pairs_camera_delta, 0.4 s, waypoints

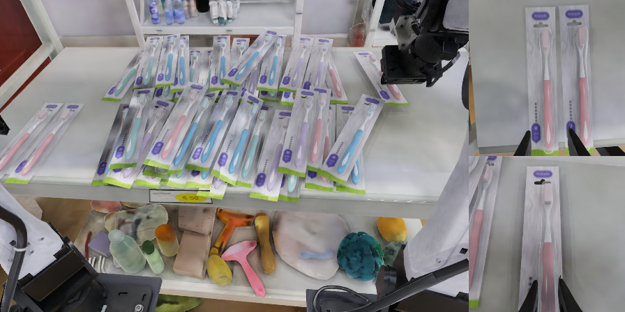R 327 -161 660, 2 12 99, 100 -3 -2, 19. L -435 -49 565, 13 34 93, 99 6 -16, 34. Camera 417, -5 -69 -72

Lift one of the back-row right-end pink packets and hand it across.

R: position x=+4 y=-38 z=-25 rotation rx=+4.9 ry=-0.3 rz=-1.3 grip=-5 | L: position x=+0 y=+0 z=+0 rotation rx=+0.3 ry=-0.1 rz=+0.4 grip=+1
